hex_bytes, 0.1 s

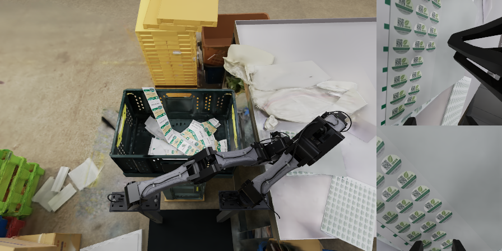R 543 948 401, 2 100 2, 68 0 -74, 29. L 472 931 345, 83 55 11, 55 -84 7, 45. Camera 1008, -1 88 48, 100 1 0

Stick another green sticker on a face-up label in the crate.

7FD80082C8017F4801B0E8017E281280080080082F
